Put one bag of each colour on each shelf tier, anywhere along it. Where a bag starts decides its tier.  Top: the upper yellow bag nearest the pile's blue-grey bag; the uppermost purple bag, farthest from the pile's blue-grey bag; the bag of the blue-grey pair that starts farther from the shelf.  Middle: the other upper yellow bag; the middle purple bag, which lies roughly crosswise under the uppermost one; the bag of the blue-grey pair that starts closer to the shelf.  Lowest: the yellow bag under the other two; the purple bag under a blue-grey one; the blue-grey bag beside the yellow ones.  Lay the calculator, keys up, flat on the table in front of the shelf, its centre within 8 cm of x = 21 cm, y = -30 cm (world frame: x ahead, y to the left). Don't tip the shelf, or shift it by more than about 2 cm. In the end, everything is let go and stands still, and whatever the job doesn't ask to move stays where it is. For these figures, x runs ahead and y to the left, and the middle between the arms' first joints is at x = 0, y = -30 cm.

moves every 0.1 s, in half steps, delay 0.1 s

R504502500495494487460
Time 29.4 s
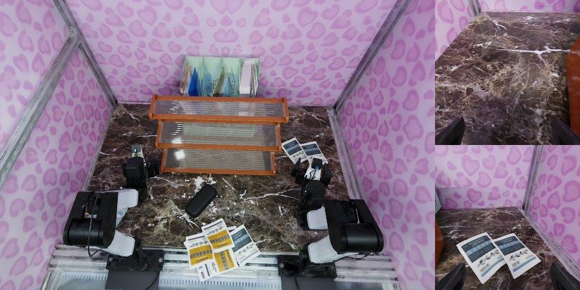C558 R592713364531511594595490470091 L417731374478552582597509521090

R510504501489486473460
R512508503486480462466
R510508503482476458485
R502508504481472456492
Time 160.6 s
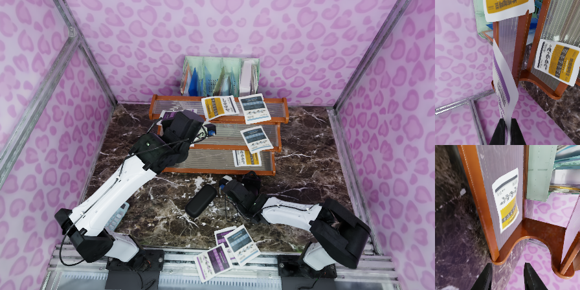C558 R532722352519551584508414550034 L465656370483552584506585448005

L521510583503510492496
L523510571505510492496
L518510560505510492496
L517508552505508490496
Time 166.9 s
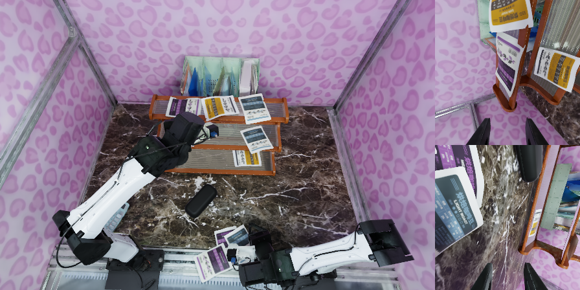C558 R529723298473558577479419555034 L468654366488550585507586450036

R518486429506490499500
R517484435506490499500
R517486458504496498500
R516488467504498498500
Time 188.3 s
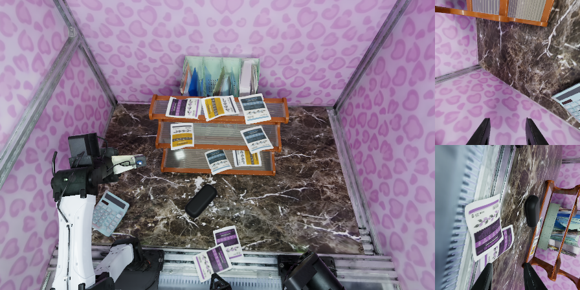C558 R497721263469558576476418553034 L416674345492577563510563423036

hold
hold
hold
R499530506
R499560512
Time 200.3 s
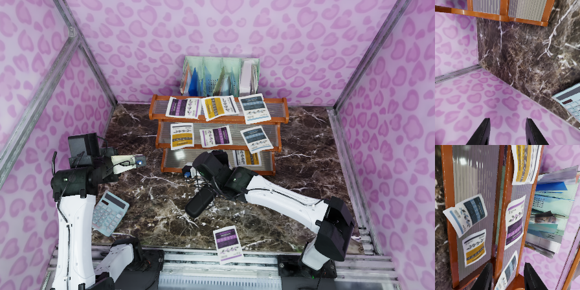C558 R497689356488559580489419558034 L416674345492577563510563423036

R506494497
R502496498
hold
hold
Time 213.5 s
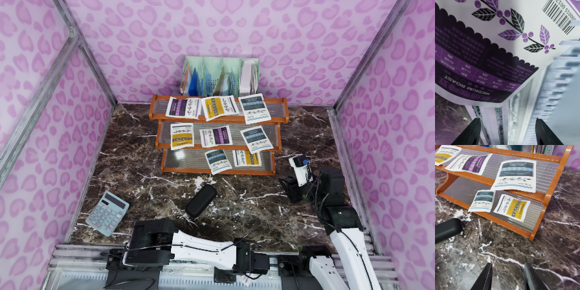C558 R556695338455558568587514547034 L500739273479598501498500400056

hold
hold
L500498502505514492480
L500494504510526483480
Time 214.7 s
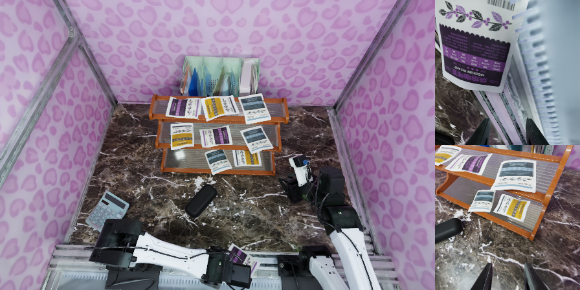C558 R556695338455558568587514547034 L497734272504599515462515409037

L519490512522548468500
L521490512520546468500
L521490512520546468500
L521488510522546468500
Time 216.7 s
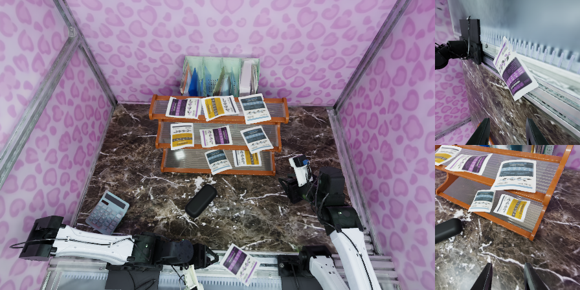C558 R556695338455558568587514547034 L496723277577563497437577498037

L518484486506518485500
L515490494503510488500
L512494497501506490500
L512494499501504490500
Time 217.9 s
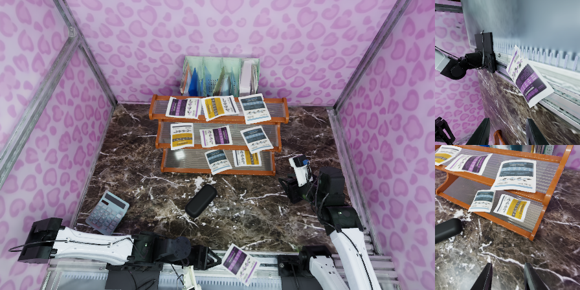C558 R556695338455558568587514547034 L499720275582557492443582505037

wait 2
L503516526498508500500
L509530551498516498500
L510536559498522496500
L521542528499532490500
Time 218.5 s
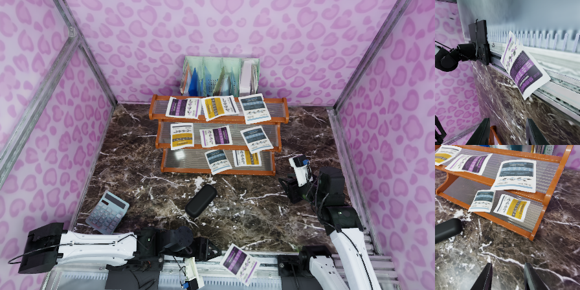C558 R556695338455558568587514547034 L499725283580559494441580503037

L533542508502536484500
L536534498502534480500
L539526494504524478500
L541514490507518477500
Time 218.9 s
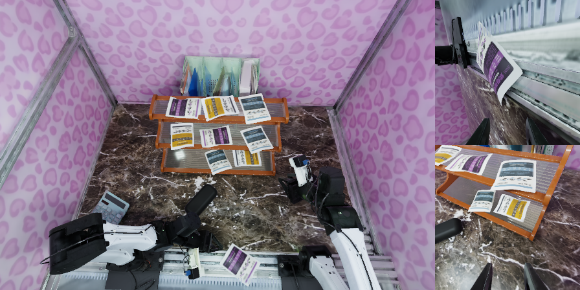C558 R556695338455558568587514547034 L500738288577562484438578506037

L535504490506512481500
L527502493504508484500
L515510490503506492500
L518510486500506496500
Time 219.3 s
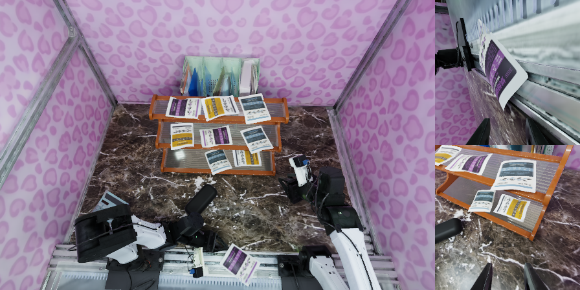C558 R556695338455558568587514547034 L506740288582555483446584511036

L518512484
L518512484
L511512489497502506500
L511512491497500508500
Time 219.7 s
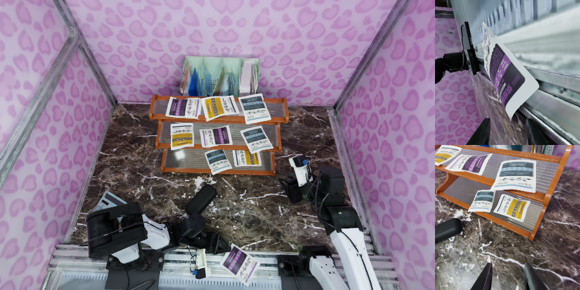C558 R556695338455558568587514547034 L508740287583553481449585513036

L513512491497500508500
L517512492497500508500
L517512492497498508500
L511512493497498508500
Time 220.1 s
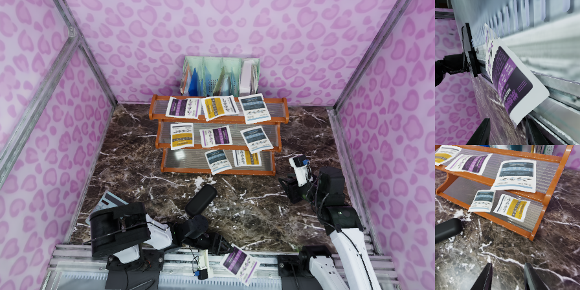C558 R556695338455558568587514547034 L510740286583553481449585513036

L507512495497498508500
L502512496497498508500
L502512496497498508500
L502512496499500508500
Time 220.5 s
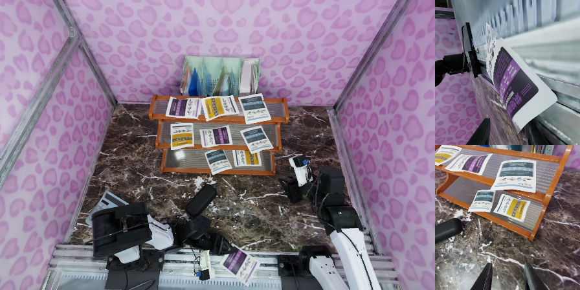C558 R556695338455558568587514547034 L511740286583553481449585513036

L502512496499500508500
L498512496499500506500
L494512497497500506500
L494512497
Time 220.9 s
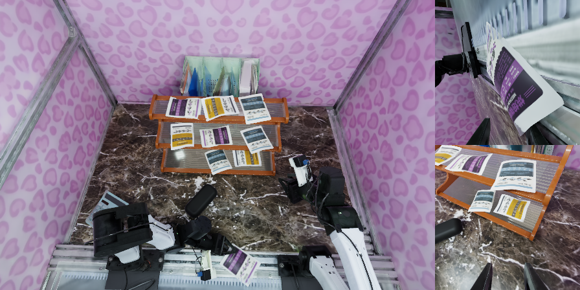C558 R556695338455558568587514547034 L512740286583553481448585513036

L494512497
L492512497
L492512497
L490512497
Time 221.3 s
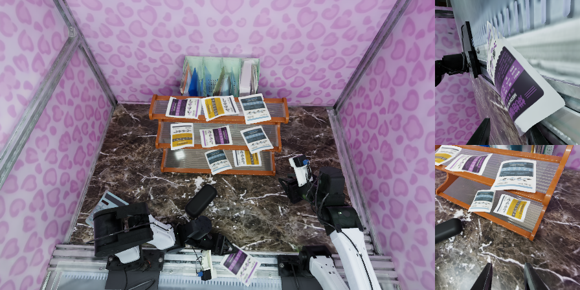C558 R556695338455558568587514547034 L513740286583553481448585512036

L492506497499500506464
L496502496499500506464
L504482496500500500486
L502474498
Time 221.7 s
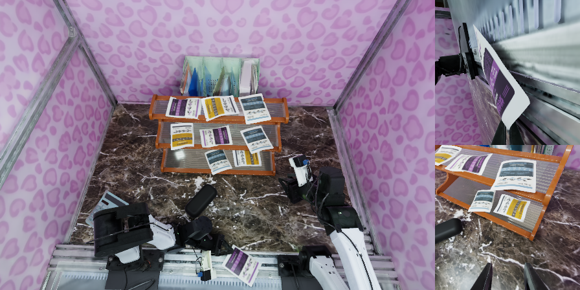C558 R556695338455558568587514547034 L512741285581555481446584512003

L494440501500500496500
L487410505499500494500
L481390506499500490499
L479384506497500490500
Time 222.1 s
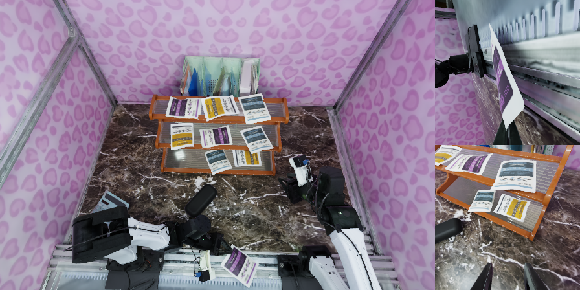C558 R556695338455558568587514547034 L511732285582554481447584512000

L484424502497502494500
L490458499496504498500
L496486496496504500500
L502484498498504496500
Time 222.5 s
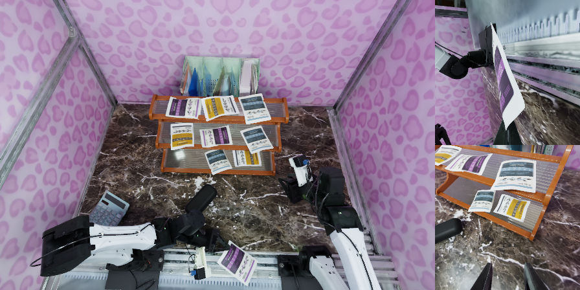C558 R556695338455558568587514547034 L508723285582554482447584510000

L510472501501504488500
L514468503501504486500
L514466503501504486500
L514468503503502486500
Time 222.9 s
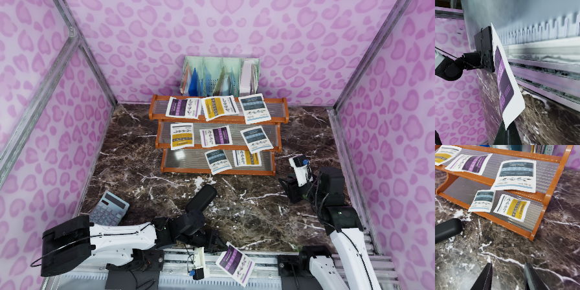C558 R556695338455558568587514547034 L507723285581555480446584509000

L512474503503502488500
L508484503503502492500
L504492502
L502496502
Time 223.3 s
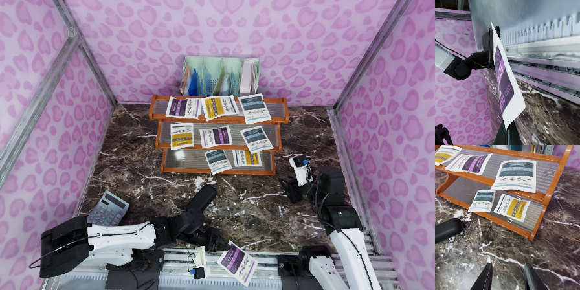C558 R556695338455558568587514547034 L508720285583551479450586510000

hold
hold
hold
L488490515500484500500
L477480530500468500500
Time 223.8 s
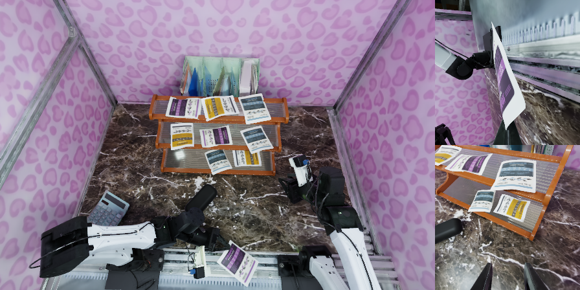C558 R556695338455558568587514547034 L509719286584550480451587511000

L465474543500452502500
L453490547495444510500
L447512549492440517500
L444524550490438521500
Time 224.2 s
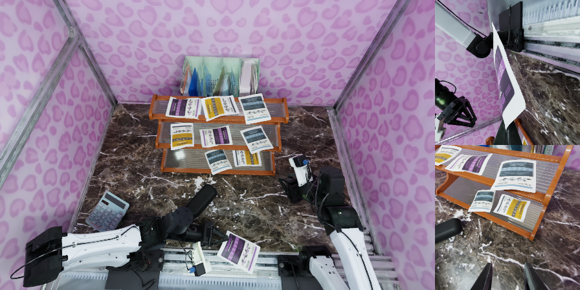C558 R556695338455558568587514547034 L505707292591542500458591503000

L442526552490438521500
L444520556490436519500
L444512556492436517500
L448502557493434513500
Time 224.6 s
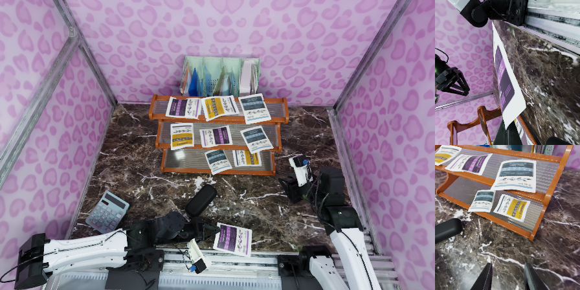C558 R556695338455558568587514547034 L499706298586546522455589489000

L447496561495434512500
L445496563495434510500
L443500562497434508500
L443502560499434508500
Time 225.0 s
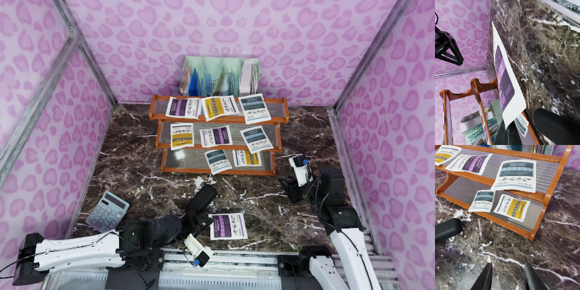C558 R556695338455558568587514547034 L493703305576548543459588474000

L443506558499434506500
L441506560499434506500
L441508562500434504500
L439510560502434504500
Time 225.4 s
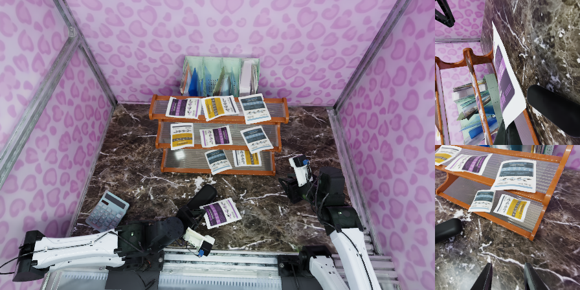C558 R556695338455558568587514547034 L487703312563550560465587464000

L440514558502434502500
L440516558504434502500
L438518558504434502500
L435518559506434501500
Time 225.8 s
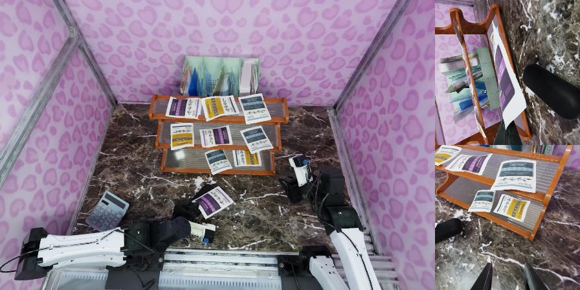C558 R556695338455558568587514547034 L481705319544552573475585454000

L438518558506434501500
L438518558506436501500
L442516556508436501500
L444514556508438499500
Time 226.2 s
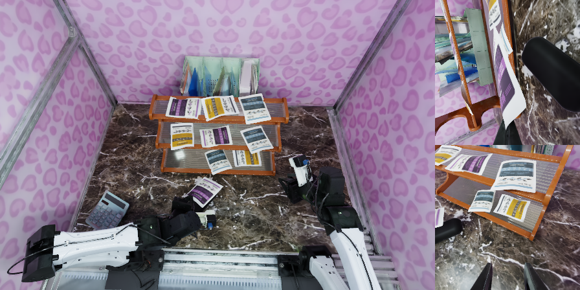C558 R556695338455558568587514547034 L474710327520554582487584447000

L448514557510438499500
L450514557510440501500
L453516565510456503500
L454518574510472503500
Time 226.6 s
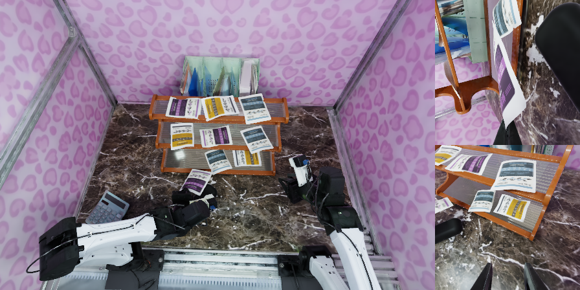C558 R556695338455558568587514547034 L468715337494555583504584445000

L461514568510486501500
L477526568508496505500
L488534571505504507500
L495534568503504506500
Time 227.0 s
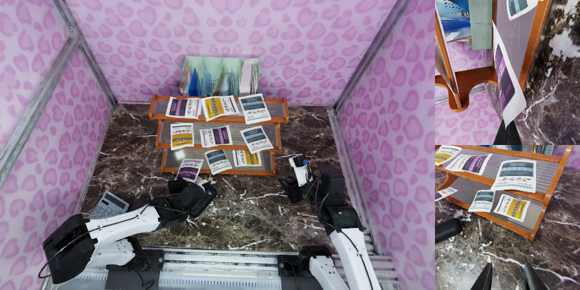C558 R556695338455558568587514547034 L462717348488552584510585449000

L497530570504506504500
L500526572504506502500
L499524570504504502500
L503520563504504502500
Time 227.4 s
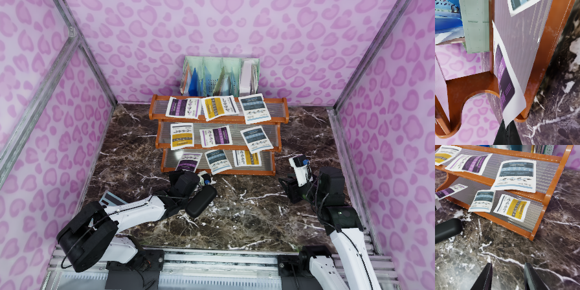C558 R556695338455558568587514547034 L460723359487553584508585448000

L508510555506504501500
L507508547508504499500
L504510537506502501500
L501508524
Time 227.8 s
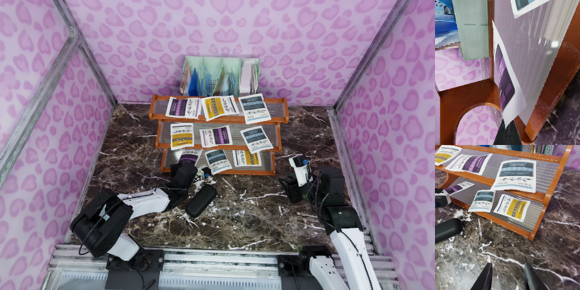C558 R556695338455558568587514547034 L461726368489552584507585448000

L502508518
L498508516
L494514515
L494516515
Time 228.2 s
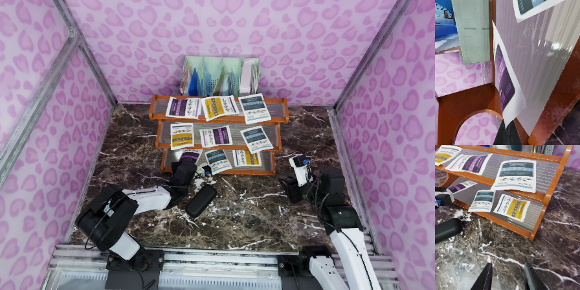C558 R556695338455558568587514547034 L461727370490552585507586449000

L494516515
L496512516
L495508512
L495506506
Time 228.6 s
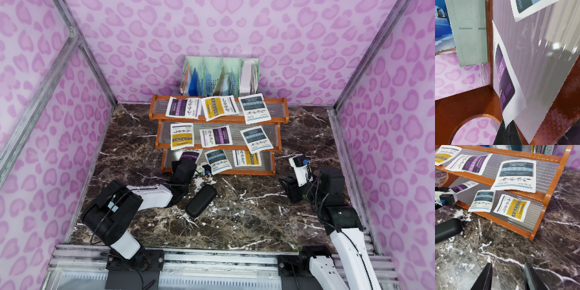C558 R556695338455558568587514547034 L461729372490552585506586449000

L496504504
L494506501
L494506501
L494508499
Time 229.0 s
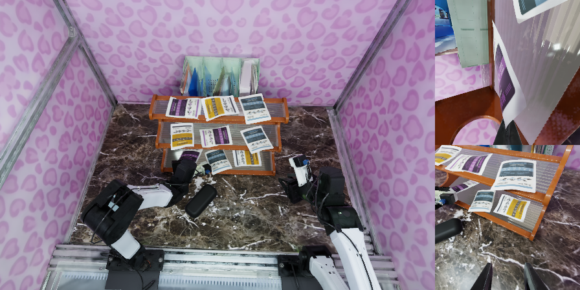C558 R556695338455558568587514547034 L461729373490551585507586449000

L494506499
L494502499
L494500499
L494500499
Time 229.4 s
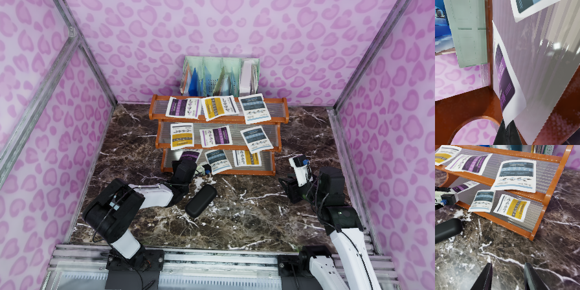C558 R556695338455558568587514547034 L461729373489551585506586449000

hold
hold
hold
hold
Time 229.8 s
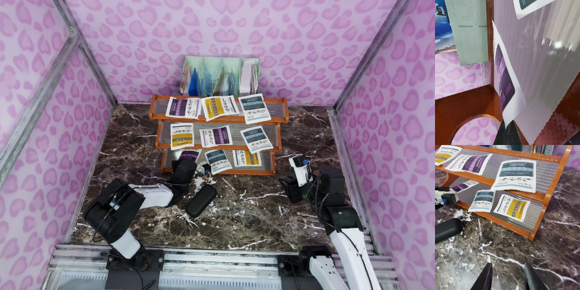C558 R556695338455558568587514547034 L461729373488551585506586450000

L501512488500500500532
L503524476500500500532
L503520456498500500521
L503514438
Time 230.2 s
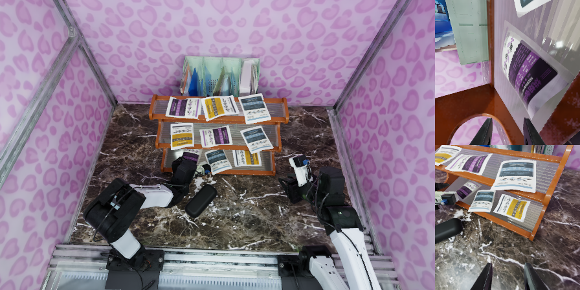C558 R556695338455558568587514547034 L460731371487550585506586450032

L504476422
L501442412
L498418405
L491422400496494502500
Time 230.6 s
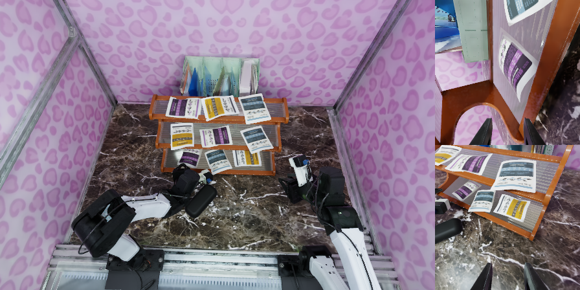C558 R556695338455558568587514547034 L464721360492547588509588453032

L478466423489494509500
L473496455489492513500
L474516477489492513500
L481514486491494509500
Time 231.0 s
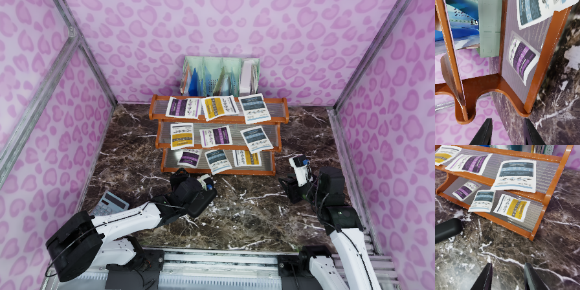C558 R556695338455558568587514547035 L464715352491548587508587452032

L489508491493496505500
L493504493
L496500496
L496500498
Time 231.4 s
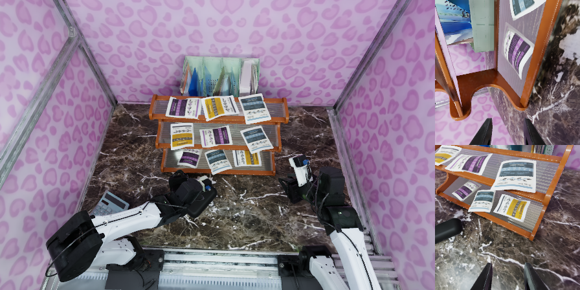C558 R556695338455558568587514547035 L462717351487551585507586450032

hold
hold
hold
hold
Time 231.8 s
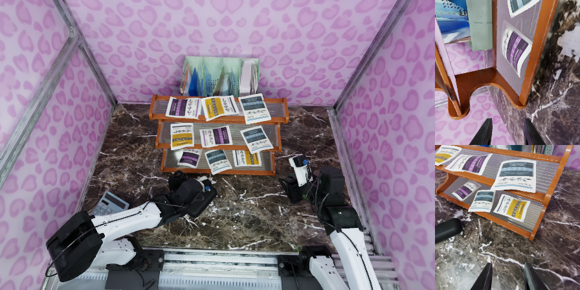C558 R556695338455558568587514547035 L462717351487551585507586449032

L502496500
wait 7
L476502483502486500500
L451506465502472500500
L451506467502472502500
